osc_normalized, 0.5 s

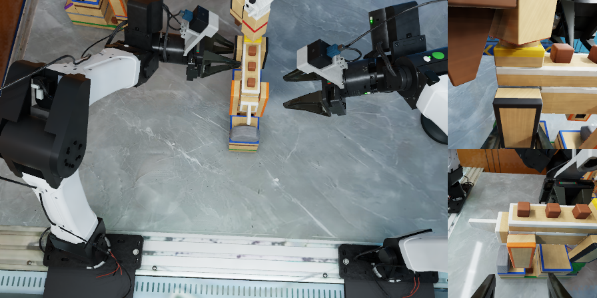R 280 -71 214, 3 88 -47, 100 0 5, 48. L 378 34 167, -1 -99 -13, -100 1 1, 31. Camera -30 42 792, 32 0 -95, 4 -100 1

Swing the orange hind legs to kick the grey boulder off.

[0.004, 0.070, -0.034, 0.013, -0.021, -0.001, -0.02, 0.000, 0.000, 0.000, 0.000, 0.000, 0.000, 1.00]
